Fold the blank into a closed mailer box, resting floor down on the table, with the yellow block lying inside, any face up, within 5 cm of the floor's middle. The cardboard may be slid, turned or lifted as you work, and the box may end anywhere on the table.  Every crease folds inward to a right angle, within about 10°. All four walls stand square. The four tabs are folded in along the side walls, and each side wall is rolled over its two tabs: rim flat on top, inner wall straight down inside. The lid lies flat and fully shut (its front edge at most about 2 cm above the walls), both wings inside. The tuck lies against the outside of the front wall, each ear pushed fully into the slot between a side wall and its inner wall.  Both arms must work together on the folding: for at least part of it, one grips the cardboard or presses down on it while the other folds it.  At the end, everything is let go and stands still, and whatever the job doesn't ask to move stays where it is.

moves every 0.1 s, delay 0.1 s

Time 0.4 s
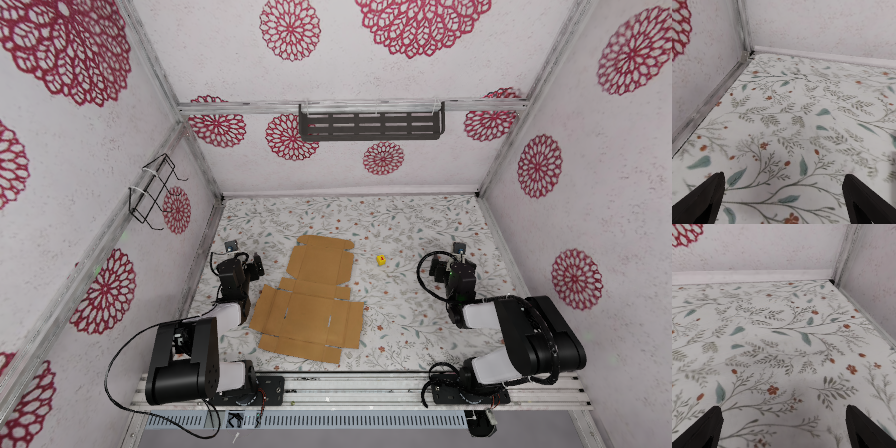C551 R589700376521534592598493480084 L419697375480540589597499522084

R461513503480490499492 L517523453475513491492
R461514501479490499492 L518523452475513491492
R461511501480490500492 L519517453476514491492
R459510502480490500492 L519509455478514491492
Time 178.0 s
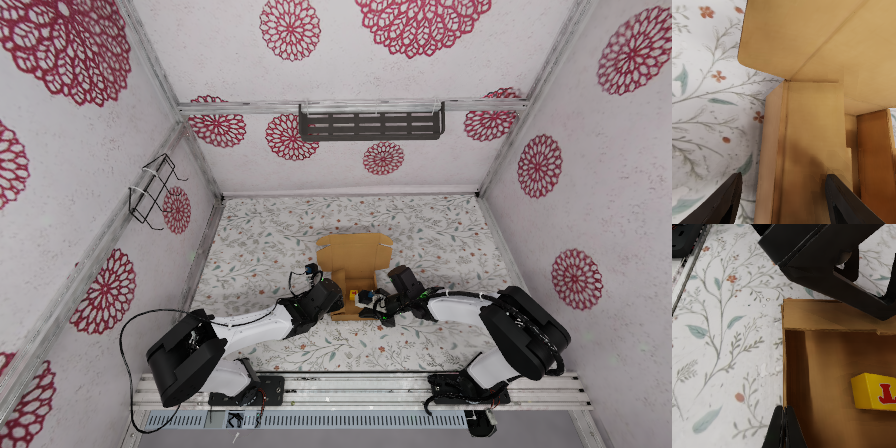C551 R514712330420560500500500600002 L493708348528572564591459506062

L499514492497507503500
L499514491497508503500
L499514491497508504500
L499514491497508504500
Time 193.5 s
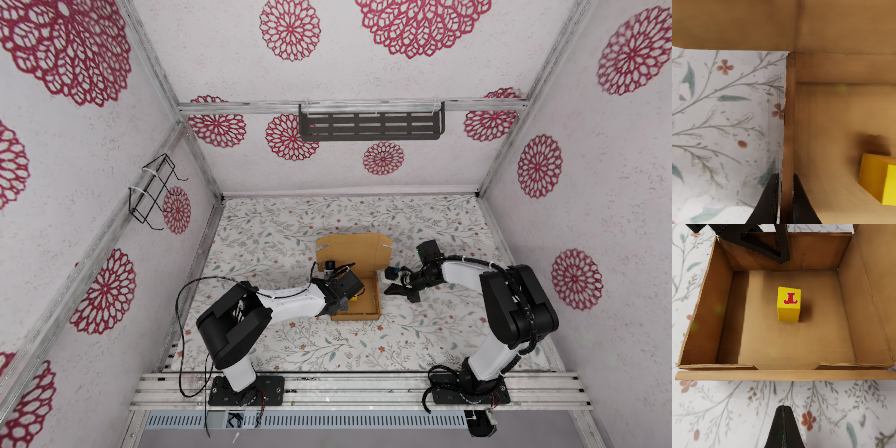C551 R536712348423564500500500600000 L492719349498587549600501502010

hold
R496500500
R493500499
R491500500
R493500500
R496501501
R497501501
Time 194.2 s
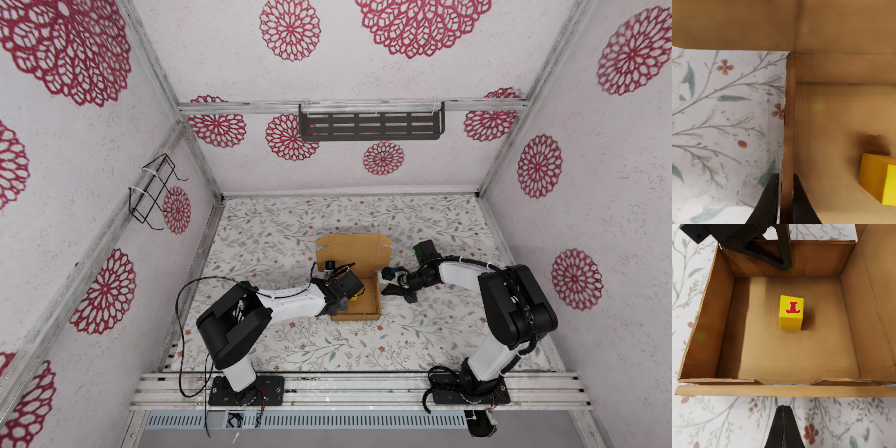C551 R533712348423564499499500600000 L492719349498587549600501502010

R496502501
R496502500
R496502500
R497503501
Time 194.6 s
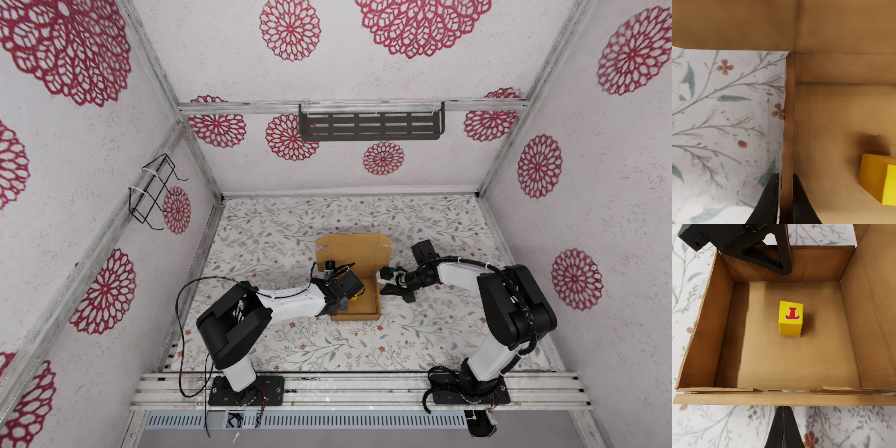C551 R532711348423563500499500600000 L492719349498587549600501502010

R498503501
R499503501
R500503501
R501503501
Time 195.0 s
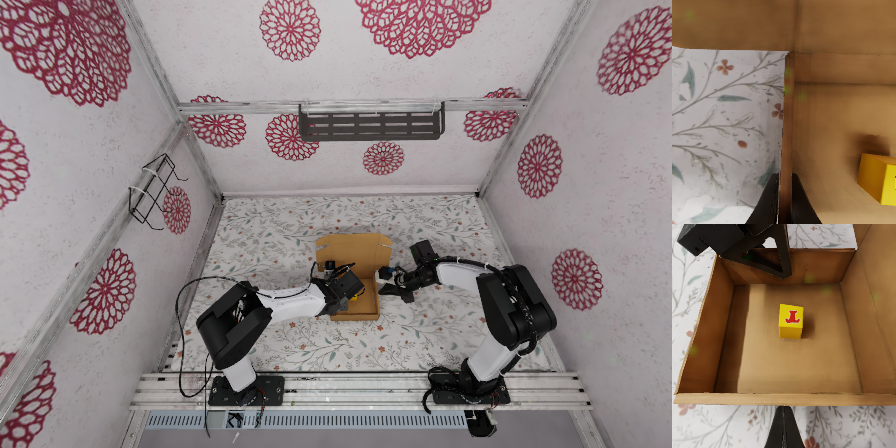C551 R531711348422563499500500600000 L492719349498587549600501502010

R501503501
R501503501
R501503501
R501503501
R501503501
R501503501
R501503501
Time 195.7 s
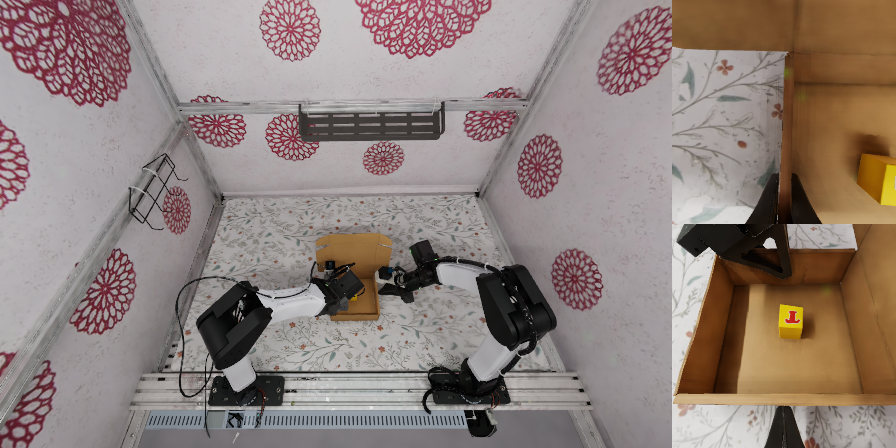C551 R531711348422563500500500600000 L492719349498587549600501502010

R501502501
R501502501
hold
hold
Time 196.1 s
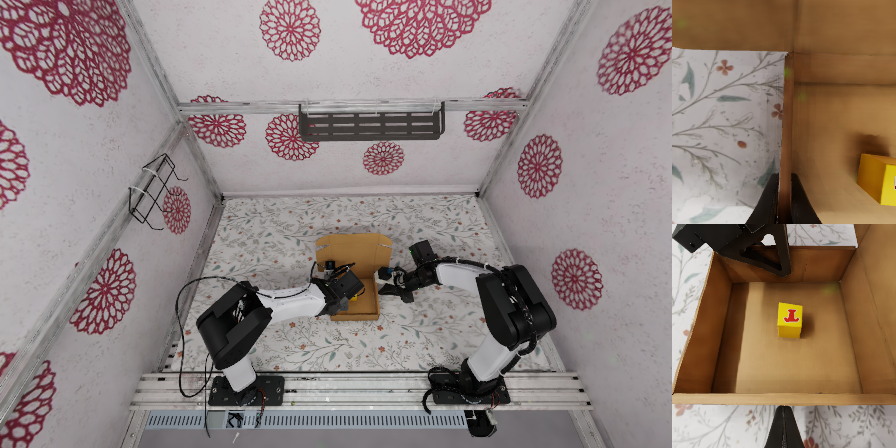C551 R531712348423564500500499600000 L492719349498587549600501502010

hold
R500501500
R499501500
R498501499
R498501500
R498500500
hold
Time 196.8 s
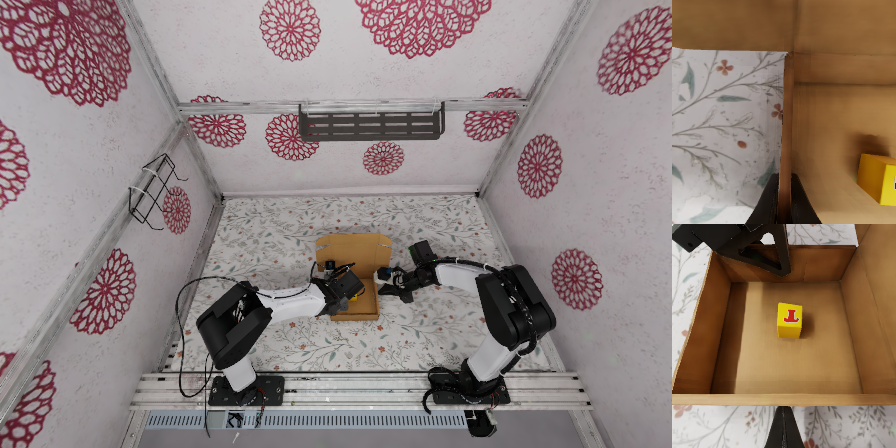C551 R531712348423564500500499600000 L492719349498587549600501502010

hold
hold
hold
R505499500 L500500500500500500520
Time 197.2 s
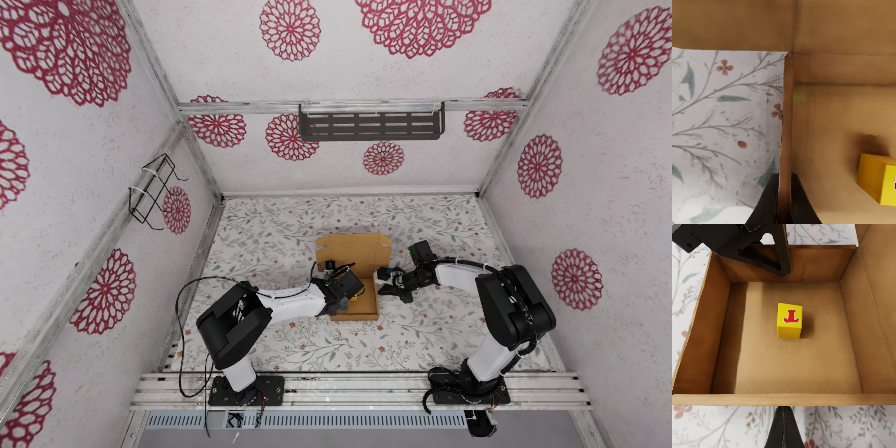C551 R531712348424564500500500600000 L492719349498587549600501502010

R511498500 L500501500500501500520
R516496500 L499495501500500500511
R519495500 L498489501
R523486501500499503530 L497484502499500500500
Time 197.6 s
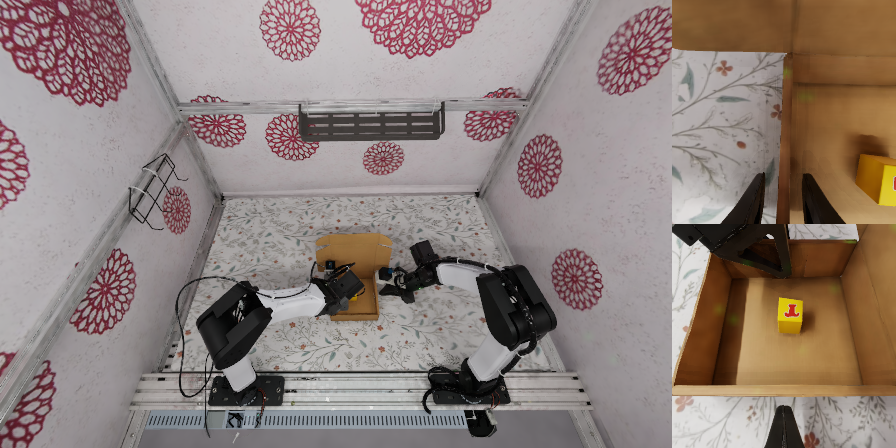C551 R533712348424565500500500600000 L493718349498587549600501502029

R525478501500498506530 L496481502
R525470502500498510519 L495469498500501500500
R524467501500497512500 L495458495502501500500
R521468497499497512500 L493452485508500497500
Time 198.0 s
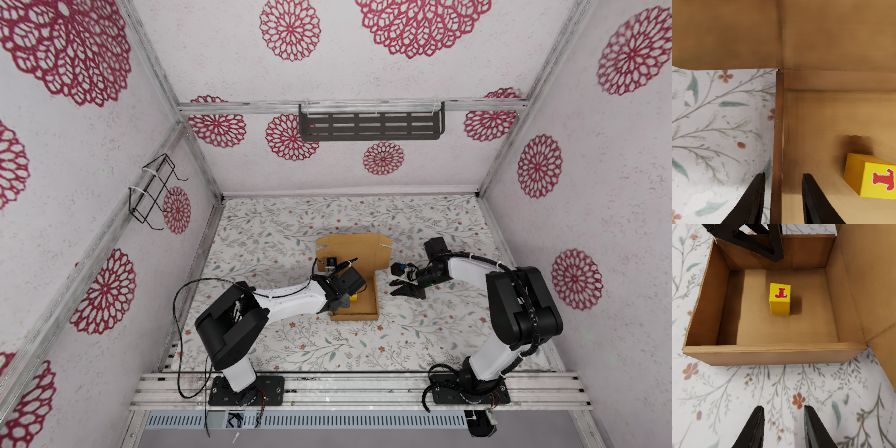C551 R541708350422563503502499600029 L493714349499587549600501501029

R520470495499496512500 L492453477513500494500
R515475494498497510500 L489465474513499495500
R509475505497498513511 L483482481509503498520
R503475515496500515511 L481494492506507501520
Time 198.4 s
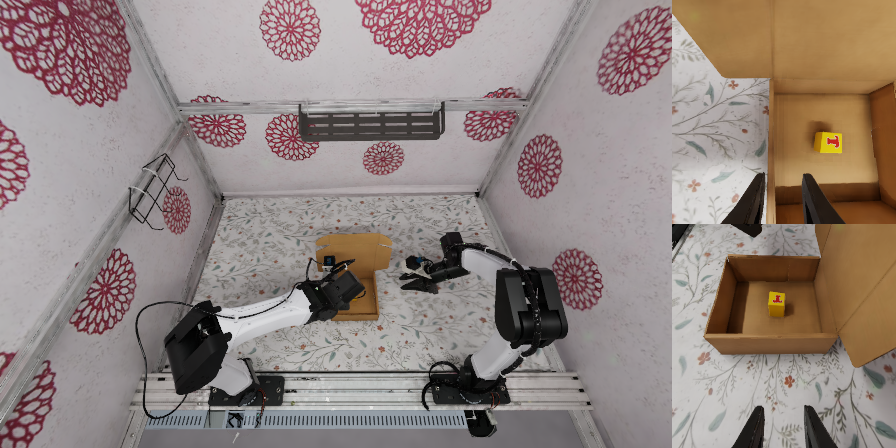C551 R548701351418557503501497600031 L495699343508581558600492497034

R501475525495502518506 L481500495504512502511
R502474528494503519500 L485497498504517501500
R502473529494503520500 L489495498504519499500
R502472530494504521500 L492495497504521498500
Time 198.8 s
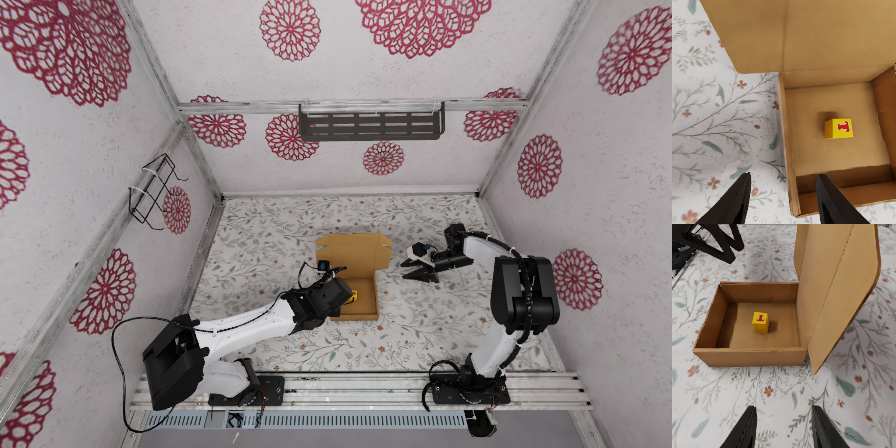C551 R549695360411546503503498600039 L490699341513579560599494486049

R501479519494503517500 L494496495503522498500
R501486508495502512500 L495497495503523498500
R501492500495501508500 L496497495503524498500
R502494500496501506500 L496497494503524498500
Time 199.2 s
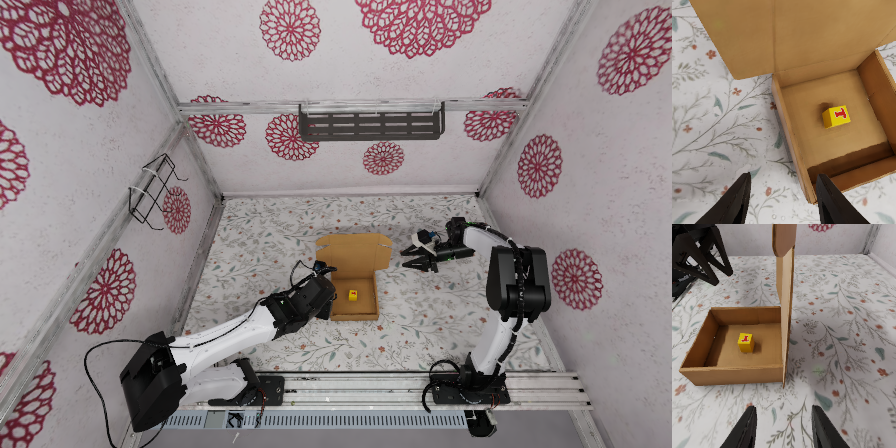C551 R549690366407536504504500600039 L487697340526577558594493468049

R502495501496502505500 L496497493504524498500
R502496501496502505500 L497497492504525498500
R503497502496502504500 L497497491504525498500
R503497502497502504500 L498497491504525498500
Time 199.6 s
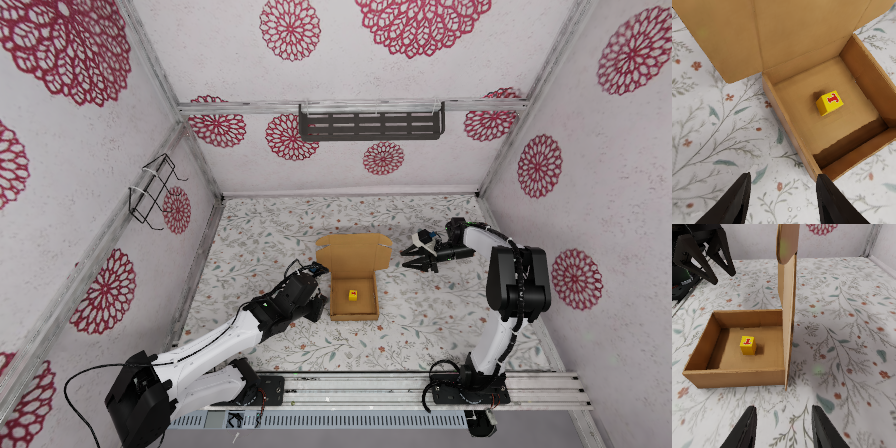C551 R548690366406535504504501600039 L484697339537576553586493450049

R503497502497502504500 L498497491504525497500
R503497501497502504500 L498498490504526497500
R503497502497502504500 L498498488503526497500
R503497502497502504500 L498498486503527498500
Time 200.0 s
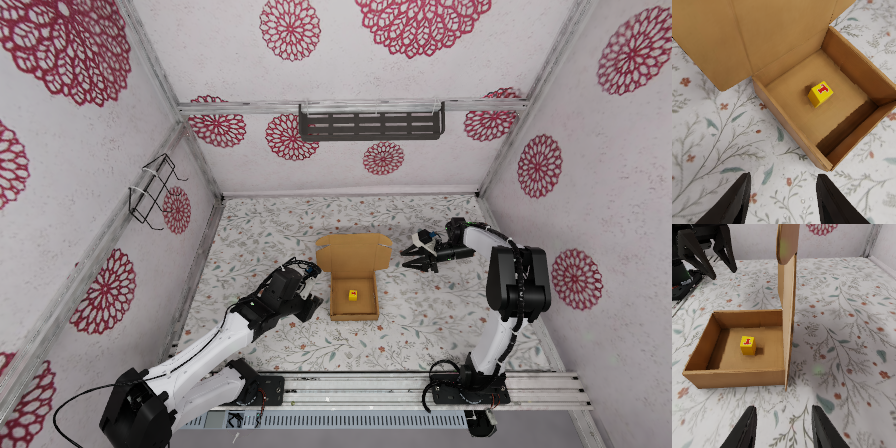C551 R548690366406535504504501600039 L481695339548574547575494434049

R503497502497502504500 L498499484503527498500
R503497502497502504500 L497498484503527497500
R503497502497502504500 L498496484503527497500
R502498501497501504500 L498495485503527496500
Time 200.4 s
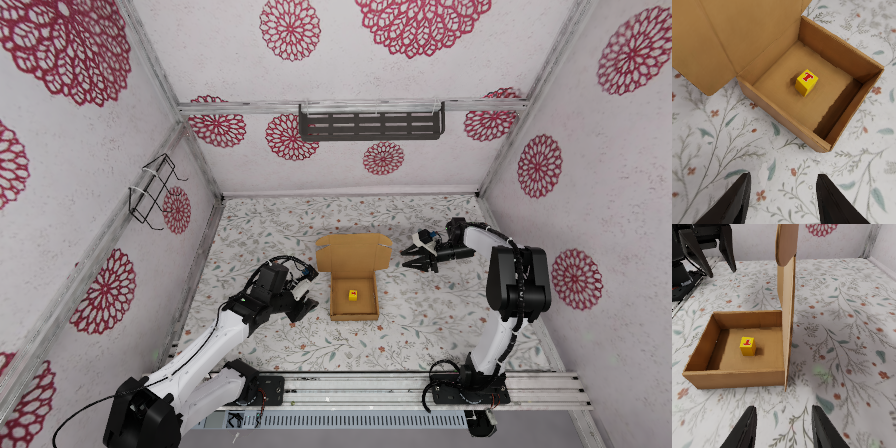C551 R549689366406534504505501600039 L479696337557573538560495420049

R501499500497501503500 L499493485503527496500
R500500500497500501500 L499491486504527495500
L499490485504527495500
L499490485504527495500
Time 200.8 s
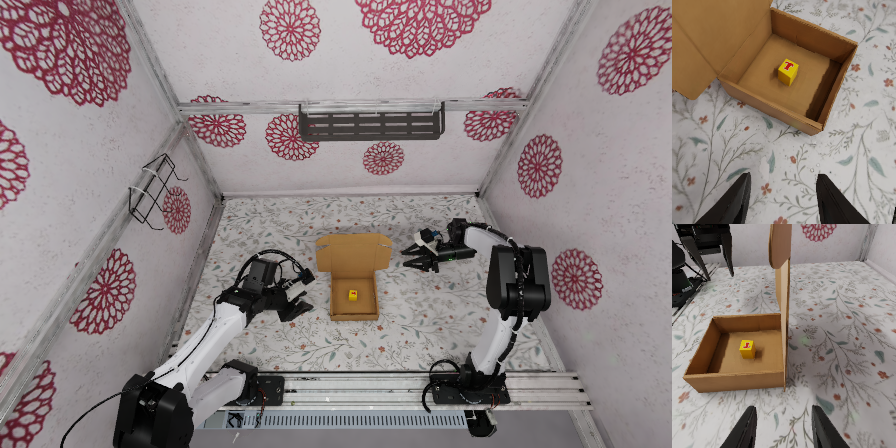C551 R549689366405532505506503600039 L476696335564573526541496409049

L499491485503526494500
L498491484503526494500
L497491483503526494500
L497490482503526494500
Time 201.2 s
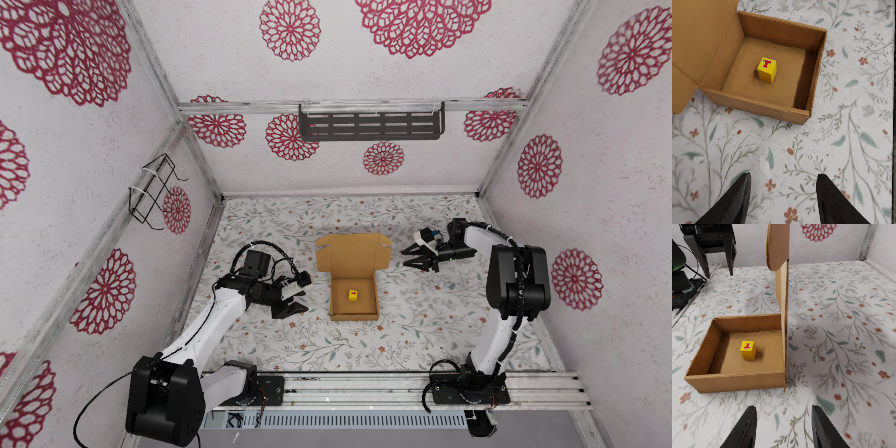C551 R549689367405532504506504600039 L474695334568572512520497402049

L499489499503518488495
L500489515501511483495
L502489520500505483492
L503487526501503481495
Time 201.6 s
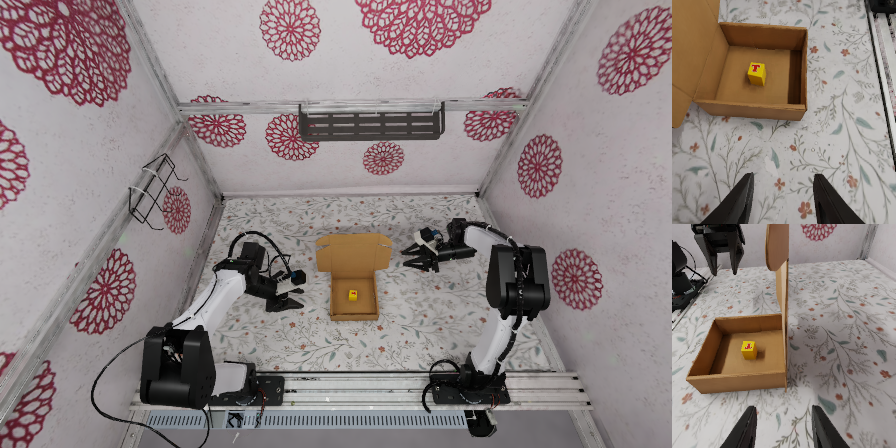C551 R549689366405531504506505600039 L472695337573568502505498400044

L504484531502501479500
L503484529502500480500
L502485531501499479500
L503484530502499480500
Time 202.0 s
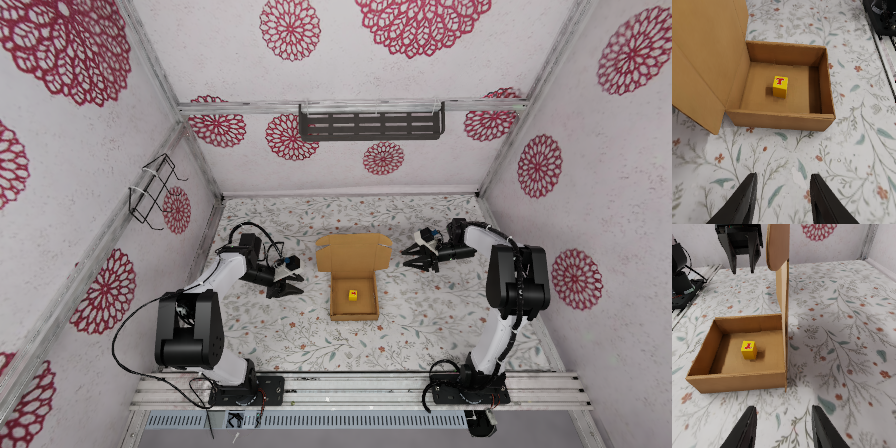C551 R549689366405531504506504600039 L471695347581558502505497400040

L502483531501499480500
L502485520501499484500
L502485515501499485500
L502485513501499486500
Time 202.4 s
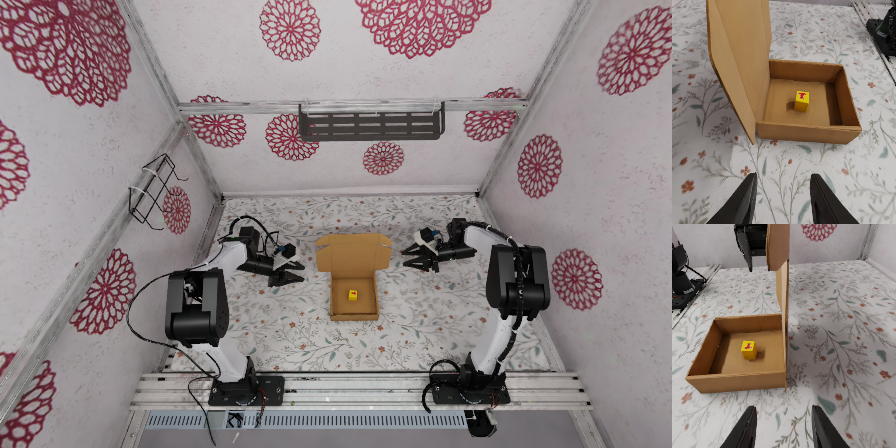C551 R549689366405531504506504600039 L472694357587549503505497400040

L501486515500499486500
L500488514500498487500
L499488510499498488500
L499488508499498489500
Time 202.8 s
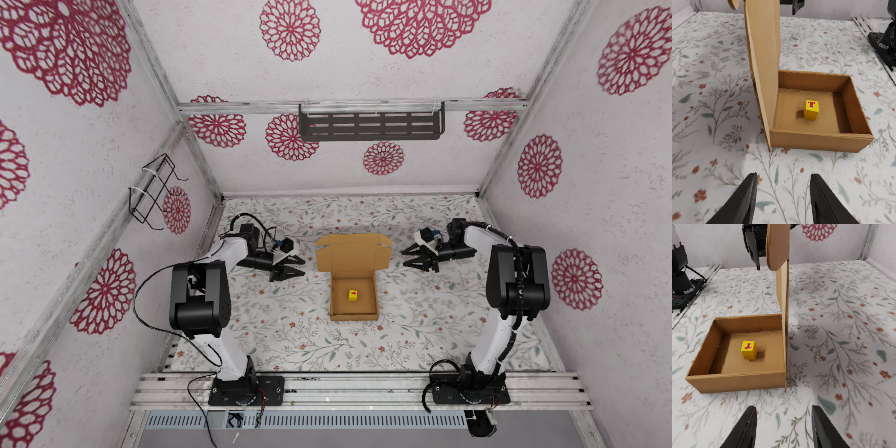C551 R549689366405531504506504600039 L472693361590543504505497400040

L499488509499499489500
L499489508499499489500
L499489507499499489500
L500489502498499491500
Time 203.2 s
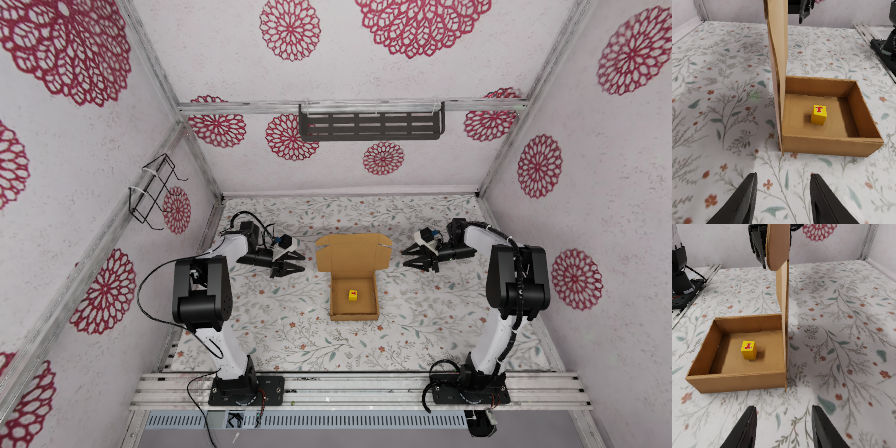C551 R549689366405531504506504600039 L472692365592539504505498400040

L500489500498498492500
L500489498498498492500
L500490498498499493500
L500490497497499493500
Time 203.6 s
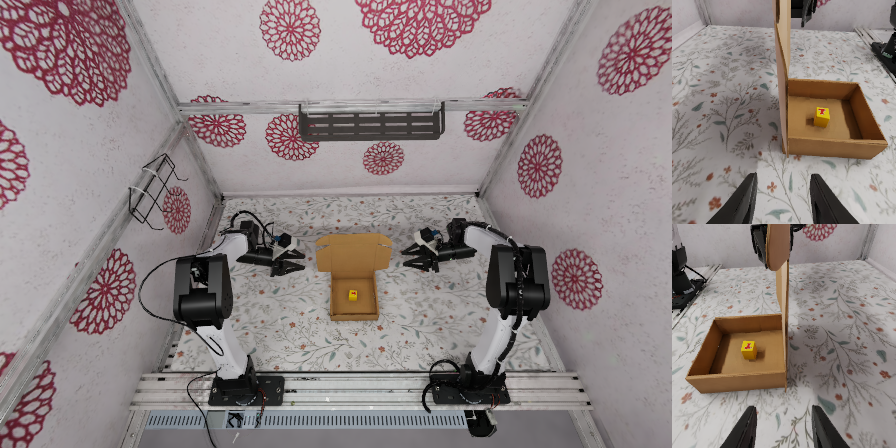C551 R549689366405531504506504600039 L472692366592538505506498400040

L499491497497499493500
L499491497497499493500
L499491497497499493500
L499491497497499493500
L499491497497499493500
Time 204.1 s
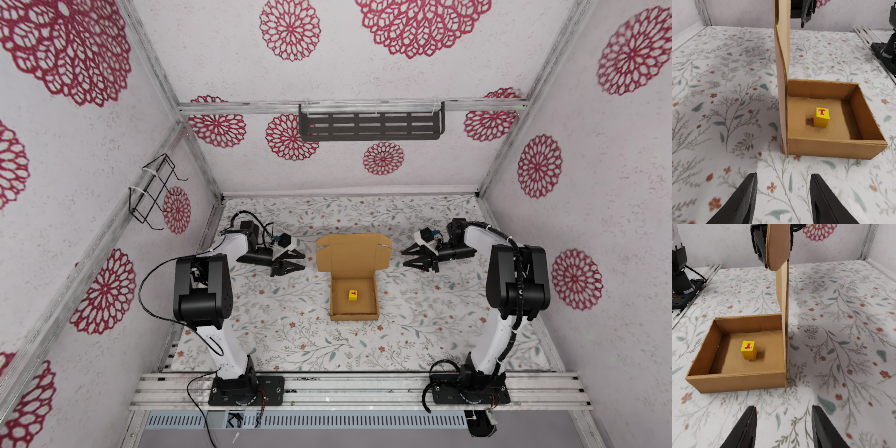C551 R549689366405531504506504600039 L472692366593538504505498400040

L499491497497498493500
L499491498497498493500
L499491498497498493500
R490504500 L510494498497496493500
R480508501500501500500 L520497500497494493500
R471511500 L529499499497492493500
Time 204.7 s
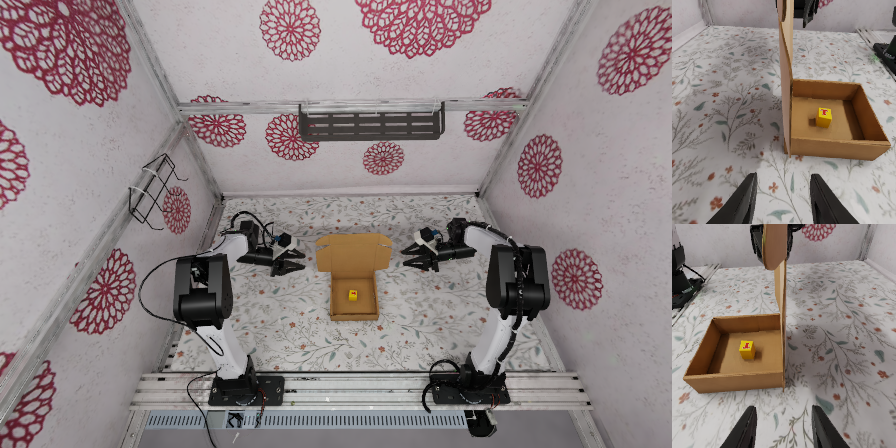C551 R549690367405532505506504600039 L472693367593537506508497400040

R465508500500502500500 L534494503500492494500
R465502504503503500500 L533492508502490495500
R467500508504504500500 L530493512503489496500
R478498510504504500500 L519492511502491496500
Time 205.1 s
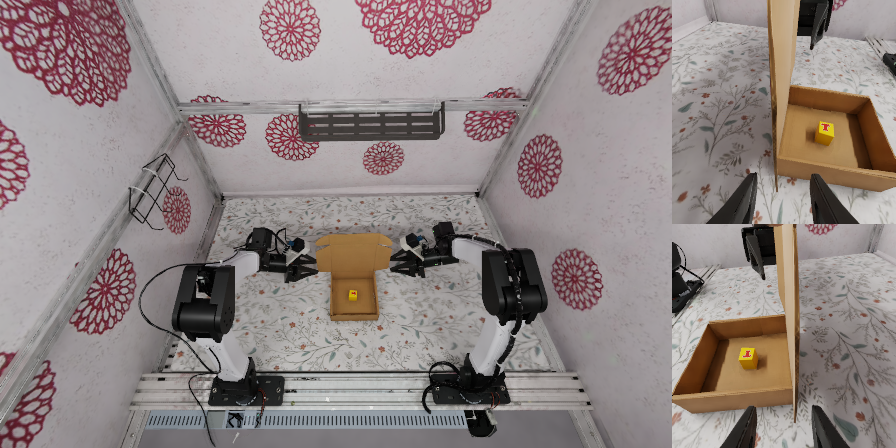C551 R539695365405531503506509599039 L483697365593536511514493401040

R488496510504504500500 L509488510503494496500
R496494508504504499495 L501486508503496497495
R499495504504503499495 L499489502502498497495
R499495501503502498492 L499491498502499498492
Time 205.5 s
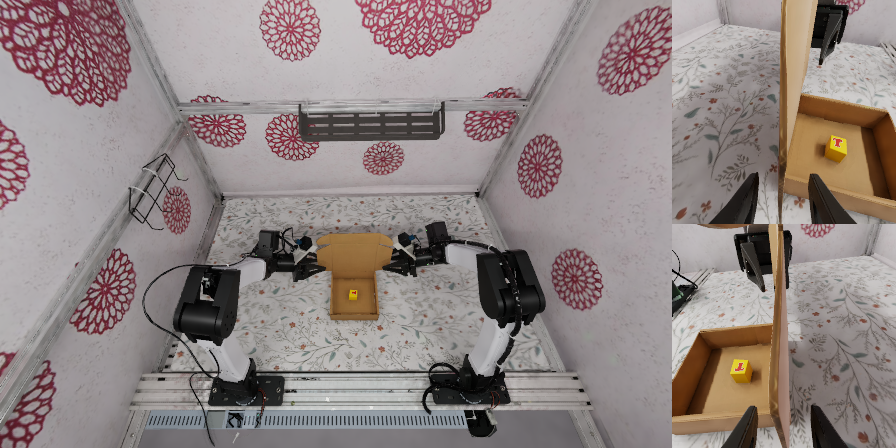C551 R534696367405530505508508599036 L487697367592535516520493402037

R499495500503501498492 L499491497502500498492
R499495499503501498492 L499492496502500498492
R499495499503501498492 L499492496502500498492
R499495499503501498492 L499492495502501498492
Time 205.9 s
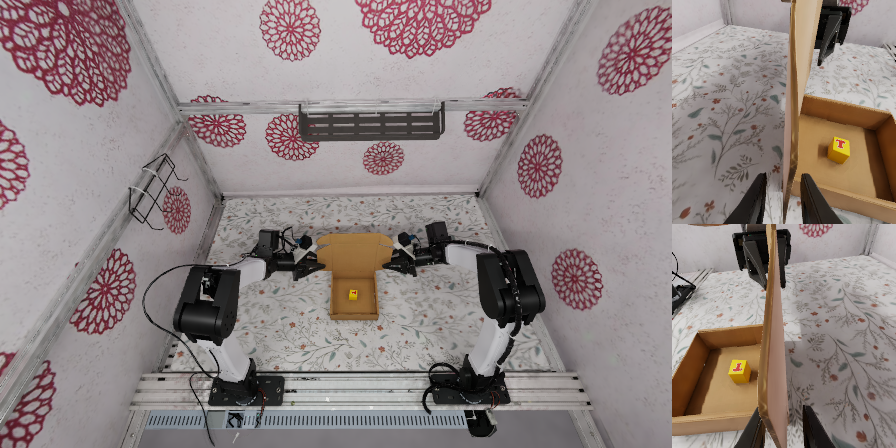C551 R534696367405530506508508599025 L487697368592535517521494402026

R499495499503501499492 L499492495501501498492
R499495499503501499492 L499492495501501498492
R499495499504501499492 L499492494501501498492
R499495499504501499493 L499492494501501498493
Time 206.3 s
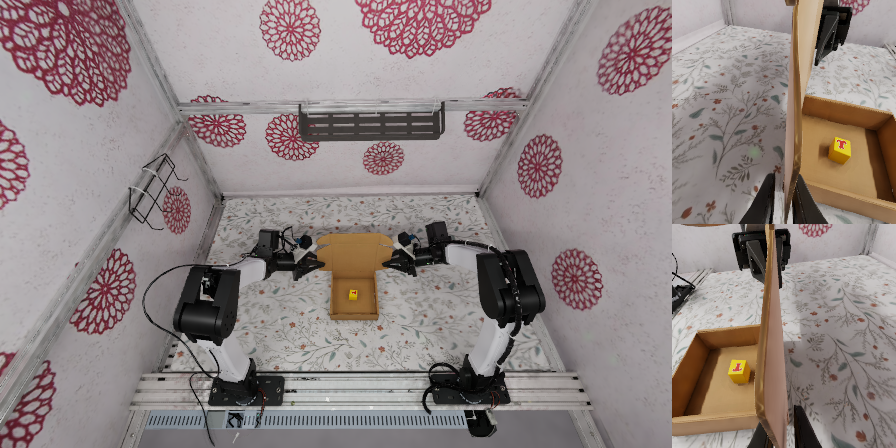C551 R534696368405530506509508599014 L487697368592535517521494402014

R499495498503501498495 L499492495501501498495
R499495498503500498495 L499492495501501498495
R499495498503500498495 L499492494501501498495
R499495498503501498500 L499492495
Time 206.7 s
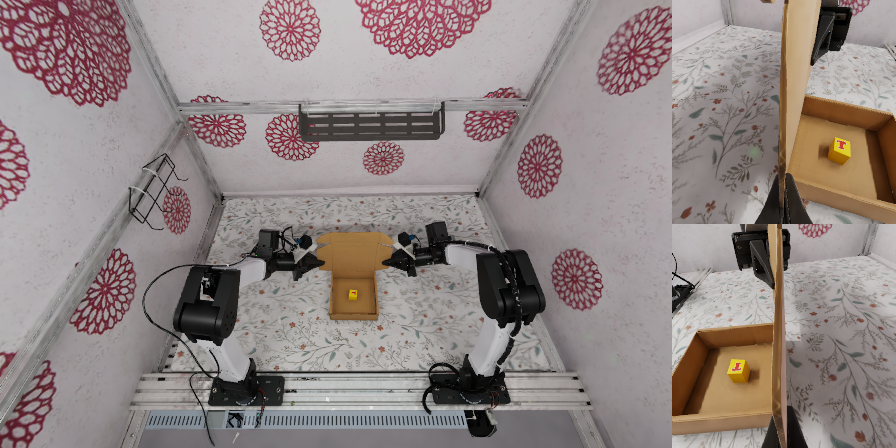C551 R534696368405530506509507599002 L487697368592535517521493402002

R499495498 L499492495
R499495498 L499492495502501498500
R499495498 L498492495502501498506
R499495498501501499506 L499492493502494498500
R499495498 L500492491502487499500
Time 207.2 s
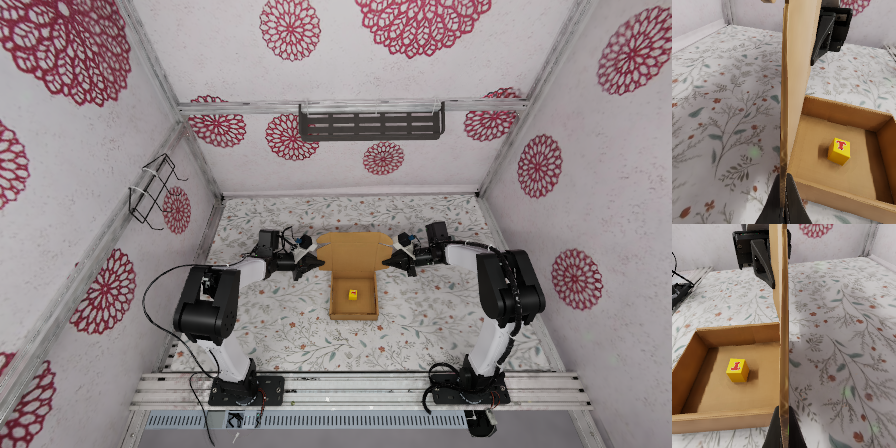C551 R534696368405530506508506599002 L487697368592535518522493403002

R499495498 L500492491503481499500
R500495498 L500492496502477499500
R500495498 L500492501503475500500
R500495498 L500492502503474500500
